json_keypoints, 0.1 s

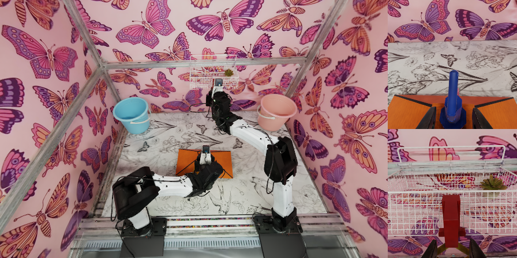R 557 -47 353, 100 -3 -2, -3 -100 0, 30. L 296 13 163, 96 -6 -26, -6 -100 1, 36. Camera -118 65 872, 63 0 -78, -2 -100 -2
{"right": {"points": [437.4, -43.5, 355.5, 558.1, -21.8, 353.5, 556.6, -72.1, 353.4]}, "left": {"points": [180.6, 20.1, 194.0, 294.7, -14.5, 163.1, 297.9, 41.0, 162.6]}}

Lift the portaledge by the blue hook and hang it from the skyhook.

{"right": {"points": [419.3, -44.8, 366.8, 539.8, -21.8, 367.5, 538.9, -72.0, 366.7]}, "left": {"points": [185.4, 22.1, 188.6, 298.9, -14.8, 158.0, 303.2, 41.0, 157.9]}}
